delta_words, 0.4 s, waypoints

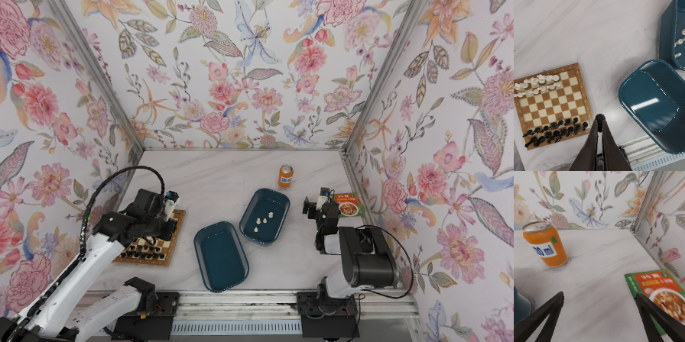R 267 793 490, 10 34 94, 100 -4 -9, 95. L -289 712 330, 15 90 42, 94 0 -33, 7. Camera 882, 1 77 63, 100 -1 0

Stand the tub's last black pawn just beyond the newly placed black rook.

R right 0 tipaway 0 L left 50 down 26 near 11 tipnear 1 ccw 12 close 4
